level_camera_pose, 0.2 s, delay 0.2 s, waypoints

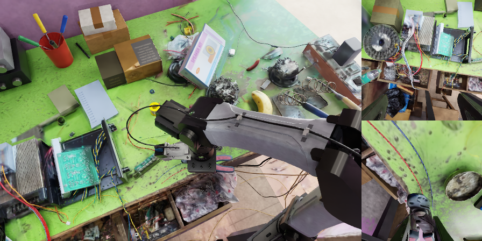R 59 649 207, 11 99 2, 4 -3 100, 32. L -294 386 -9, -29 86 43, 84 1 54, 92. Camera 701, 0 89 45, 100 0 0
R515662302511599502504497600032 L426597248471586543584501554092

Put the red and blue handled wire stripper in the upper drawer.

R498657287502600507496493600000
